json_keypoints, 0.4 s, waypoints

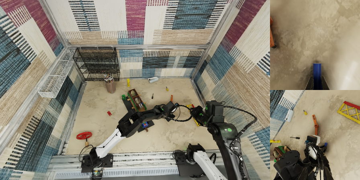R 217 -305 256, 73 0 -68, -52 -64 -56, 24. L 310 -237 18, 29 -52 -81, -87 -50 1, 11. Camera -111 61 889, 62 -2 -78, -3 -100 0
{"right": {"points": [128.8, -304.5, 337.2, 228.4, -290.8, 268.0, 205.4, -319.2, 243.3]}, "left": {"points": [275.0, -175.3, 114.6, 296.2, -245.2, 18.1, 323.3, -229.6, 17.8]}}

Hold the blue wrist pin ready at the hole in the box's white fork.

{"right": {"points": [128.7, -304.5, 337.1, 228.7, -290.3, 268.4, 205.1, -319.6, 242.9]}, "left": {"points": [267.4, -168.9, 148.9, 294.2, -237.4, 53.5, 311.5, -227.4, 53.3]}}
